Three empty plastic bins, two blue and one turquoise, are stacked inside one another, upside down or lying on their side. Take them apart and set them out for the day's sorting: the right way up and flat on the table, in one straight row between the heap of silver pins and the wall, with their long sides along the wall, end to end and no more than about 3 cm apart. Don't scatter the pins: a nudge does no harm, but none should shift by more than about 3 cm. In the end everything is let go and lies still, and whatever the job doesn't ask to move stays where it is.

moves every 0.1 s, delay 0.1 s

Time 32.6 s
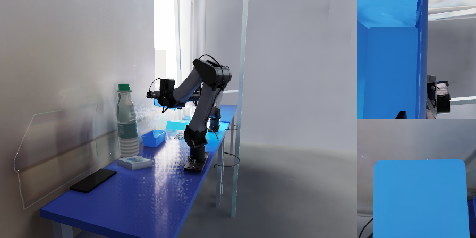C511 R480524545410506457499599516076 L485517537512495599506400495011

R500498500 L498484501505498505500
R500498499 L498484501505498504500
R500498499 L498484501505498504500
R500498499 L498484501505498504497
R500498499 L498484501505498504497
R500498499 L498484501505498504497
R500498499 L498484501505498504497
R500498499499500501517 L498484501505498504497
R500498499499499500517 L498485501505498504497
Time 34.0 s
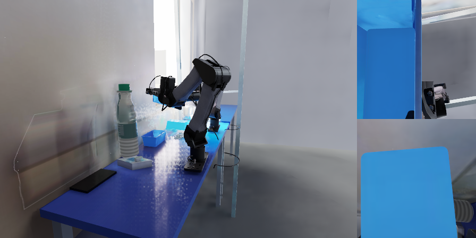C511 R480522545409502458496599513092 L484513538509491599511401490003

R500508499502499497500 L503502498
R509508509503498495500 L500502494
R518508519504498494500 L497503490
R518506520508503490500 L496504487
R513507514512507486500 L496507485498504499497
R503508509516510482500 L499511485497505499497
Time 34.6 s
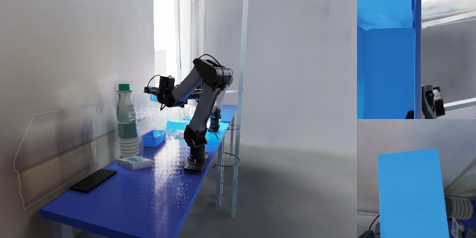C511 R485519549409506458499599516092 L480511535505488599513402488003

R499502510518512482500 L501513485496507498497
R498498517519512482500 L507520493494509504497
R498502521520512481500 L513528501491510509497
R500508526522510479500 L518536510488512515497
R501512529523508478500 L518541514485512519497
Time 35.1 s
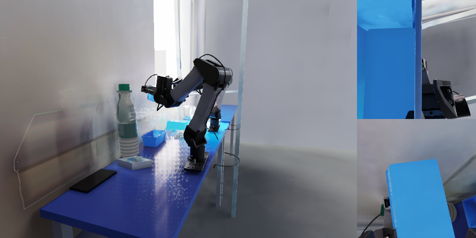C511 R483512550408526470516594531092 L479512534508491599522403489003

R503515536524506476500 L519544517484513521497
R504517541525505475500 L519548516484513521497
R507524543525502473500 L518551514483513521497
R511531542524498472500 L518552512483513521497
R514537543524496471500 L517549510484513521497
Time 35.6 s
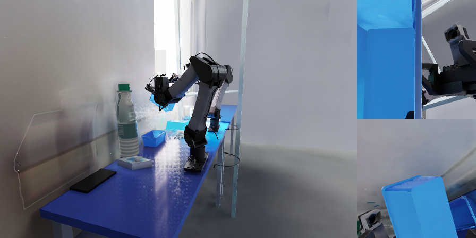C511 R480513562415551485539578549092 L483522542518509598549413499003

R517539544522494471500 L516549509484513521497
R519539542520493472500 L513548507484512520497
R521538541518492473500 L512547506484512519497
R521530531514492477500 L511540501486510514497
R521529530513491479500 L511539500487510512497
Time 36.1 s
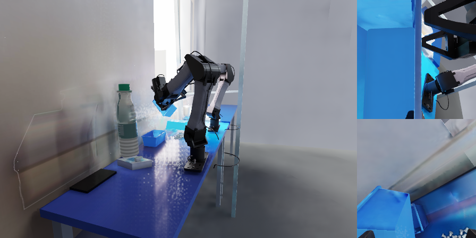C511 R482525577431573497555555563092 L484531548522526594571429503003

R522529531512491480500 L511537499487510511497
R522530533512492481500 L511536500487510510497
R525536533512491480500 L510535499487511510497
R528543532512490479500 L510535498487511510497
R530546533512490478500 L510535498486511510497
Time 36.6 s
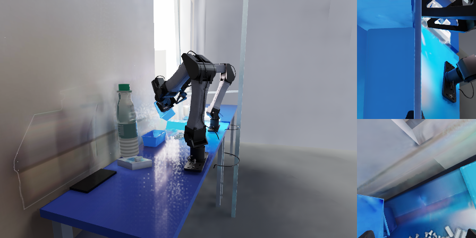C511 R484534590445583504558535574092 L484538552522540589584447504003

R526535522509492483500 L512530495488509506497
R526533521508491485500 L511530494488509506497
R527535522509491486500 L510531494488510506497
R528540529510491485500 L509533496487511507497
R522526520507492490500 L511529494488510504497
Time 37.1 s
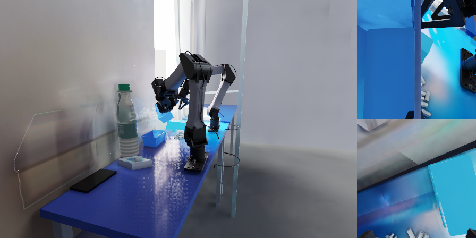C511 R490547599458590510556518581092 L483543554520550584591460502003

R518523518508491495500 L511530493487510505497
R518525518509489498500 L510532494486511507497
R519526519509491498500 L510532494487511507497
R513527520512490501500 L509536494485512509497
R505526518514488505500 L508538493483513511497
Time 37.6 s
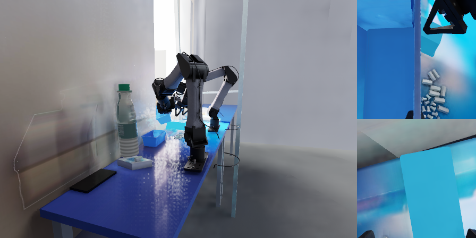C511 R496560606462591514548506588092 L482548557517560578597475498003

R503519515512491505500 L508533492485511507497
R501506512509495504500 L508535491484512508497
R497495510506498503500 L508538489482512509497
R501495509504500501500 L509534489484511506497
R505498508503502499500 L510534487484511506497
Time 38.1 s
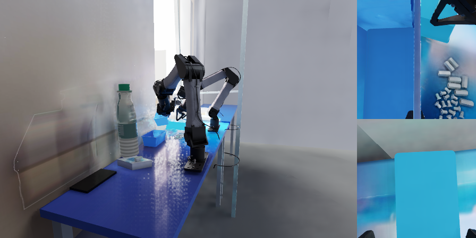C511 R496566608455588517538501593092 L480554561511571569599494491003

R507499508503502499500 L510534485484511505497
R507499507503502499500 L510533487484511505497
R508499507502502498500 L512530486486509502497
R508500507502502498500 L512529483486508500497
R508500507502502498500 L512527482486507500497
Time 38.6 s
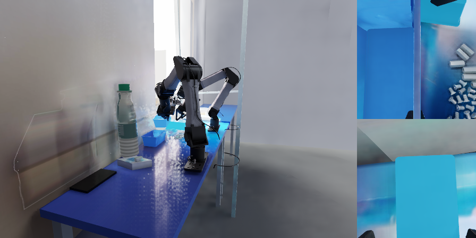C511 R495565608454587518537501593092 L479560562505579561598507482003

R508500506502502498500 L512528484486508500497
R509500506502502498500 L513529484486508500497
R509500506502502498500 L513530483486508500497
R509500506502502498500 L513528482487507498497
R509500506502502498500 L513524482488506496497
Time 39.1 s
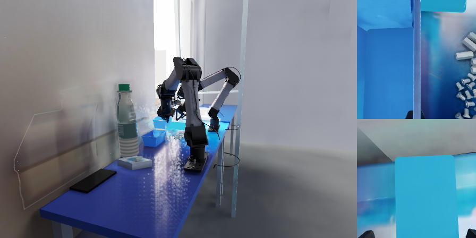C511 R495565608454587518537501593092 L478563562501583556596514478003

R509500506502502498500 L513521483489504494497
R509501506502502497500 L514519483490504493497
R509503505502502496500 L515519483491504493497
R508505503501501496500 L516520483491504493497
R507504502501501497500 L516520482490504492497
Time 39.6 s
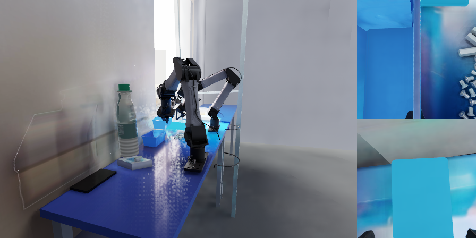C511 R495564610453586520539500592092 L478564562499584555596517476003

R507504501500501497500 L516520483491504492497
R507504501500501497500 L515520482491503492497
R507504501500501497500 L515520483491503492497
R507504501500500497500 L515520483491503492497
R507504501500500497500 L516520483491503492497
R506504501500500497500 L515520483491503492497
R504503500 L515520483491503492497
R504503500 L515520483491503492497
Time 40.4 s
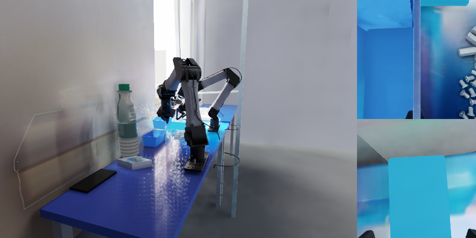C511 R496565610454587520539499592092 L478564562499584555596517476003

R504503500 L515520483491503492497
R504503500 L516520483491504492497
R504503500 L515519483491503492498
R504503500 L514516485493503493497
R504502500 L513512488494503493497
R503502500 L513511489495503493497
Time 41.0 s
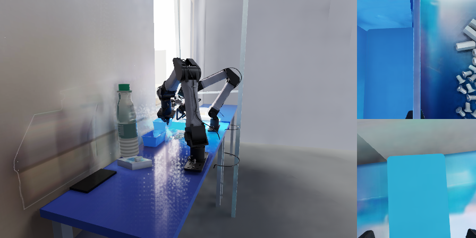C511 R497565610455587520539499592092 L478566560500586552596515475003

R501501500 L513511489495503494497
R500501499 L512510490495503494497
L512510490496503494497
L512510490496503494497
L512510490496503494497
L512510490496503494497
L512510490496503494497
L511510490496502494497
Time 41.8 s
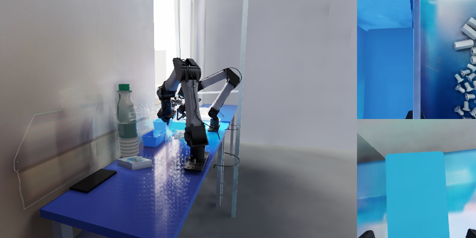C511 R497565610456587520539498592092 L479566560502586551596513474003

L509509491496502495497
L506508493497501497497
L504507495497501498497
L503506495498500498497
L503506495498500498498
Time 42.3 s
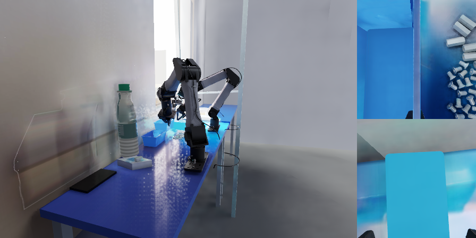C511 R497565610456587520539498592092 L481567559505587549596510473003

L503505496
L503505496
L503505496
L503505496
L503505496
L503505496
L502504497
L502504497
L502504497
L502504497
L502511494
L503518491499500498498
R494508499499498500500 L503523490
R489516498498496499500 L500520494502500498498
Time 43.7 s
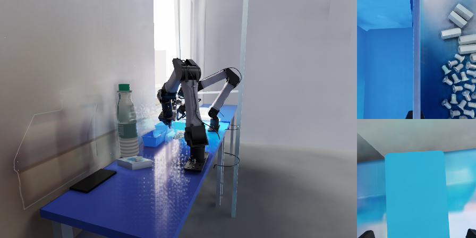C511 R497566610457588520539498592092 L483573554508589545596506472003

R485522499498496500500 L496514502504500500497
R483522500498496502500 L495512506505500500498
R481517500498497504500 L496510504503500500497
R480514500498497506500 L496508501
R483507499498497506500 L496507499500499500527
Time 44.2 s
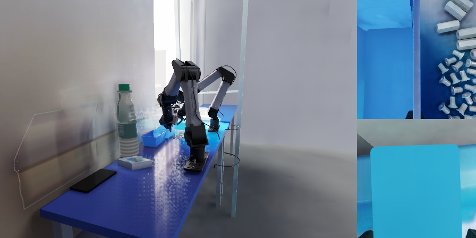C511 R495575611461590519538496593092 L484575555508587548595507471003

R487503499498498506500 L497507499500499500527
R489498498498498505500 L497507499500499500519
R492499498498498504500 L496505500
R494500498498498503500 L496504500
R495500498499498503500 L496504500
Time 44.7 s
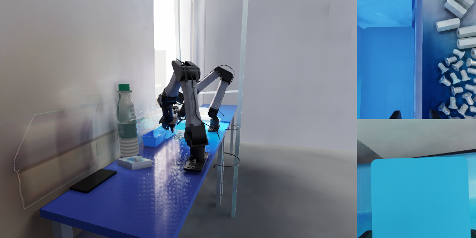C511 R492576611459589519537498593092 L484577555509588547595506471029

R495500497499498503500 L496503500
R495500497499498503460 L496492498
R496500497499498502460 L495481496501499500500
R496490498499498502460 L495468493
R496479498499498502460 L494453492503499499500
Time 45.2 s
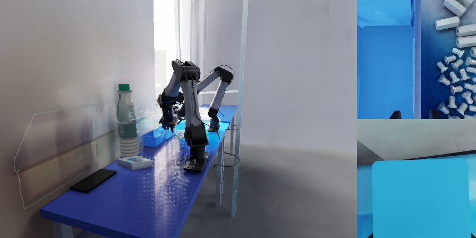C511 R492576611458589519537498593076 L484577554509588546595505470029

R496465495496499503460 L492446492508495495512
R495452493494500504490 L492446490512491490512
R491449482490502506490 L495456487512488486507
R492455472485504506490 L499466485510487483500
R496467469484505504490 L504476485508489483500
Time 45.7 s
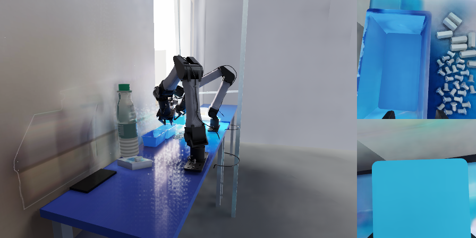C511 R490563609456589515539503592076 L481562550513582555598498479041

R495473462483504504490 L504477487508489483500
R492474458483505506490 L503474488509489484500
R487472454482506508490 L502471489510489485500
R488476466485505507490 L501473493510491489500
R487477466485506508490 L500473494510491489500
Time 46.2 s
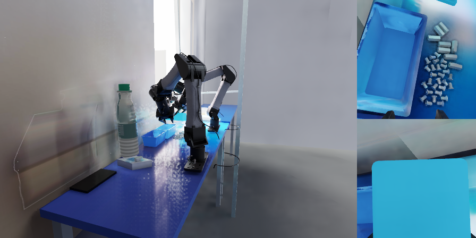C511 R488557594454589502541520589076 L482558545521576562598481490041

R486478463484506508490 L500473493511491488500
R484477454482506510490 L499471491511490487500
R479473452480507513490 L500467490512489486500
R476470451479508516490 L501465490513488485500
R475470458481507516490 L501468491512489486500
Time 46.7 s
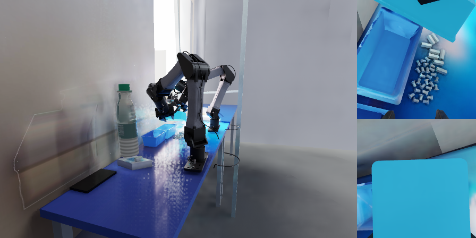C511 R488554582451587492544533583076 L483554541525568569595468498041

R474468458479508519490 L500466489513489484500
R474466458478509520490 L500464488514488482500
R477471468482508518490 L500469490512491486500
R480473471482508518490 L502467490512491485500
R482473472481509519490 L502464488513490483500
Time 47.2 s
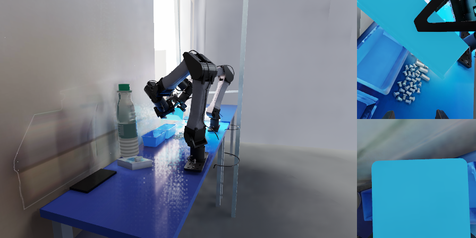C511 R483547566437574478542557571076 L483545536527554580586449506041

R484469468478508521490 L501463483514488480500
R485462468476508524490 L501459481515488479500
R485457472474509525490 L501458482515488478500
R487452474473508526490 L502458482514489477500
R489447477471508527490 L502458482513490477500
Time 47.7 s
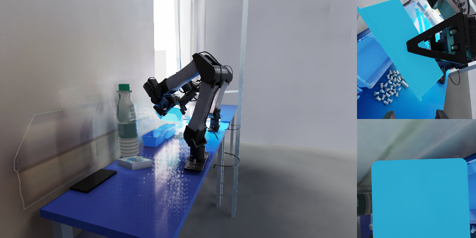C511 R482545556426560470536573557076 L484537529524538589569429511041

R491444479470508527490 L502459481513490477500
R494442481470507527490 L502460481512491477500
R496440483469507527490 L503462482511491476500
R499439485469506527490 L502463485510492477500
R501440487468506526490 L502466486509493477500
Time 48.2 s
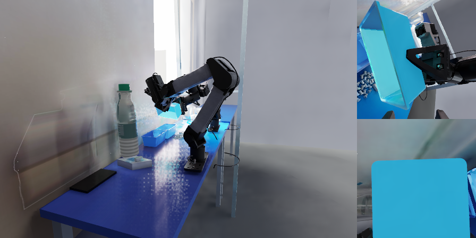C511 R482536547413531461519593532076 L484525522518518597540409510041

R499449493474505521490 L501469490508494479500
R498460498481504515490 L501473493507494481500
R497468502487504511490 L501477496506495485500
R499475501490502508490 L501481499506495488500
R500480500492501507490 L500483503506495489500
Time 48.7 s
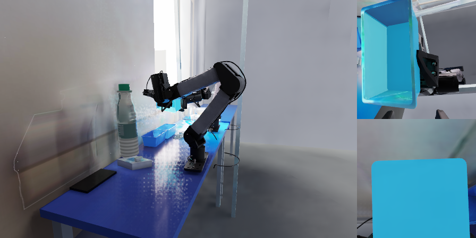C511 R482528545409513461507598516076 L485519520516509598515401506041

R500483500493501506490 L499484505506495489500
R501484500494501505490 L498484506505494490500
R501486500494500505490 L495485504505493495500
R501486499494500505490 L494488502504493498500
R501486499494500505490 L493491500503493500500
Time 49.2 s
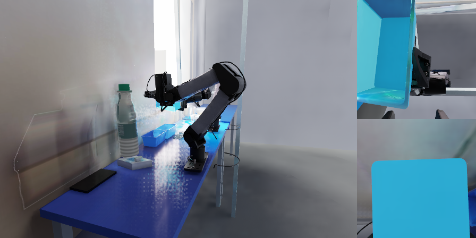C511 R482527545409512461506599515076 L486517522517504598502400504041

R501486499494500505490 L494492500503494501500
R501486499494500505490 L494492500503494502500
R501486499494500505490 L494493500503494503500
R501487500495500504490 L494493500503494503500
R501487500495500504490 L494493499503494503500
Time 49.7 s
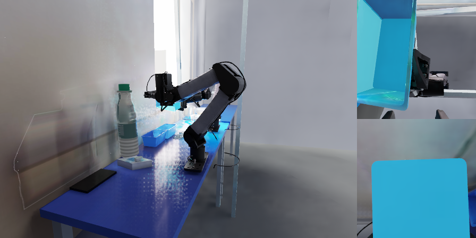C511 R482527545408511461506599515076 L486516522516504599500400504041

R501487499495500504490 L495493499503495503500
R501487500495500504490 L495493499503495503500
R501487500495500504490 L495493499503495503500
R501487500495500504490 L495493499503495503500
R501487499495500504490 L495493499503495503500
R501487499495500504490 L495493499503495503500
R501487499495500504490 L496494499502496502500
R501487500495500504490 L498495499502497502500
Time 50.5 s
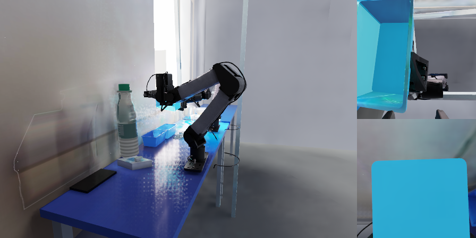C511 R482526545408511461506599514076 L485516522513503599502400502041

R501487500495500504490 L498497500
R501489500496500504490 L499498500
R501491500497500503490 L499498500
R501492500497500503490
R501493500497500503490
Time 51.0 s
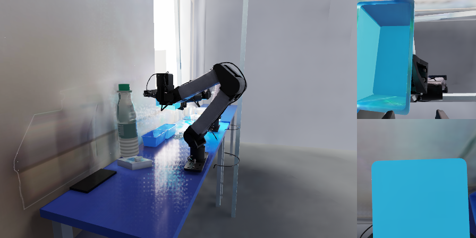C511 R482525545408509461505599512076 L484515522512502599503400501041

R501493500497500503490
R501494500498500502490
R501495500
R501495500
R501495500
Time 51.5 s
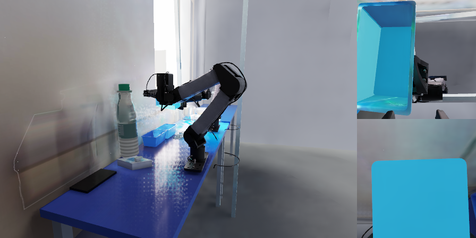C511 R482525545408508461504599512076 L484515522511502599503400501041

R501495500
R501495500
R501495500
R501495500
R501495500
R501495501
R500496501
R500497501
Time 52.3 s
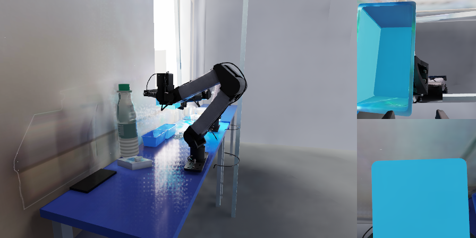C511 R482524545408507461503599511076 L484515522511501599503400501041

R500497501
R500497501
R500498501
R500498501
R500498501
R500498501
R500499501 L500501510501502500500
R500500500 L500502520502505501500
L499503528502506501500
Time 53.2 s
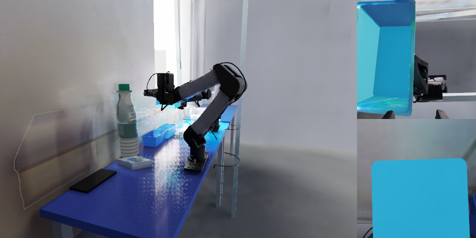C511 R482524545408507461503599510076 L486514524514500599505400499041

L495502531503504502500
L495496529503501503500
R500502500 L496485526505499506500
R500502500 L496480524506498507500
L494481523505497506500
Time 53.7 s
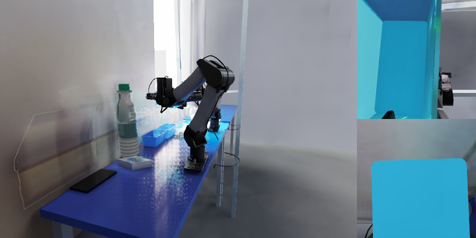C511 R482523545408506461502599510076 L487518534520501598503400500041

L493486517504498505460
L494488511503499504460
L495489506503499504480
L496492506
L496492506
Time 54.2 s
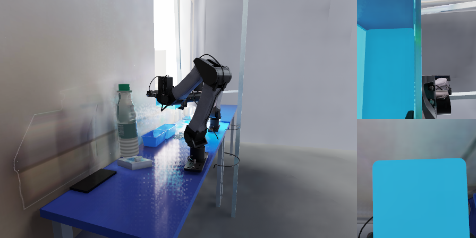C511 R482524545408507461503599510076 L486517537518499598505400498004

L496492506
L496492506
L496492506
L496492505
L496493504
R501500498501498500517 L497493503
R501500497501498500517 L497493502
R501500497501498500515 L497493502
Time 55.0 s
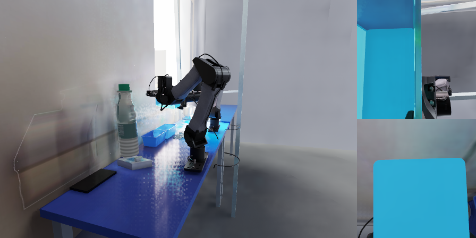C511 R482524546407506463503599510084 L486516538518499598506400498004

R501500497 L497496500
R501500498 L498498499
R501500498 L499498499
R501500497 L499498499
R501500497 L499498499
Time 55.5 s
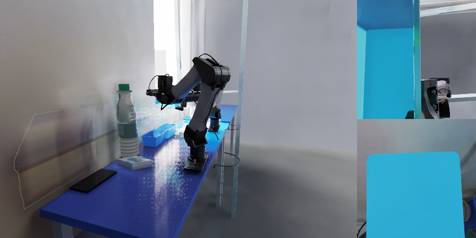C511 R482524546407506463502599510092 L486515539517499599506400498003

R510499507501499499500 L496498496
R519499518 L494498493
R519500522505506497500 L492499490
R515508521510512493500 L492499488
R505515519515518489500 L492501487
R497513524517521487500 L495501487500504501497
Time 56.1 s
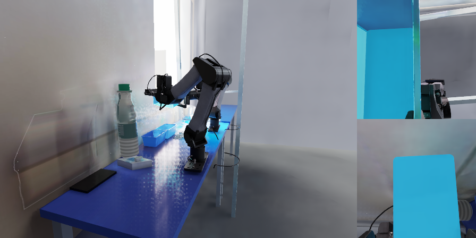C511 R487522550406508468504599513092 L482515537514498599507400497003

R492504531517522487500 L497502487500505501497
R491505534518520485500 L497502487500505500497
R491509536520518482500 L502506496498507504497
R491512539521516480500 L508509506497509508497
R490513543521514477500 L513514519495512515497
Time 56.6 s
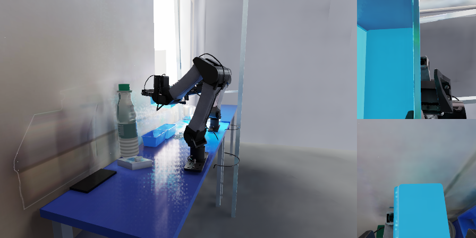C511 R483516558403523490519595526092 L479516536514499599509400497003

R492512546521512475500 L517518527494514519497
R495510548520509473500 L519523531493515522497
R499511547519506471500 L518528532492514523497
R504512547518502470500 L515529529492512523497
R508513546518500470500 L512528527492511522497
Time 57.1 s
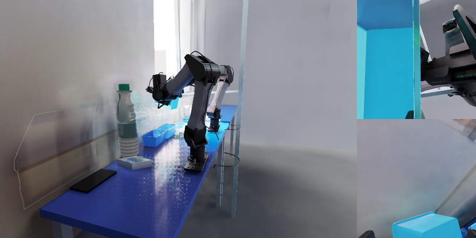C511 R475511576411543511544582536092 L487521550531511594534406500003

R511515537515498473500 L508525519493508518497
R514513536513496475500 L506524517494507517497
R516511538512496475500 L506524516494507516497
R517506542511496476500 L507523518494508516497
R520504540510495477500 L507523519494508516497
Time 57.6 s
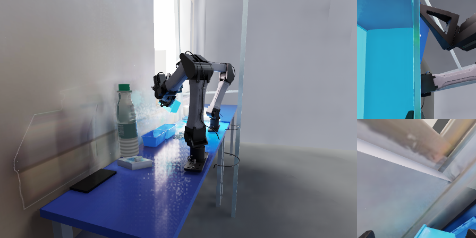C511 R475510591421559519560567543092 L490526559535523591552415501003

R523505539510494478500 L506523518493508516497
R525506539509493479500 L506523517493508516497
R527504538508493480500 L505523517493508516497
R529503536507492482500 L505524516493509516497
R530502533506491483500 L505525516493509515497
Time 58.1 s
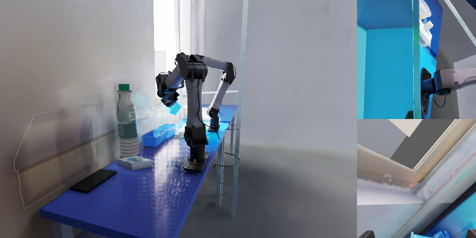C511 R479506612432569526571550550092 L492532571536537586571429500003

R531502532505491484500 L504526515492509515497
R532499531505491486500 L504526514492509516497
R531499528504491487500 L504525513492508515497
R524502513502491489500 L504527516492509517497
R516504500500492491500 L504531519491511519497
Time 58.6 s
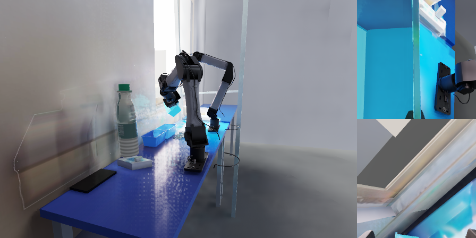C511 R487504627439573531574539555092 L494537579535548580583444498003

R511506492498493493500 L503534520490512521497
R509506492498496494500 L503537518489512522497
R508505493498497495500 L502539514487511523497
R508505494498498496500 L500540513487511523497
R508505495497499496500 L499543509486511523497
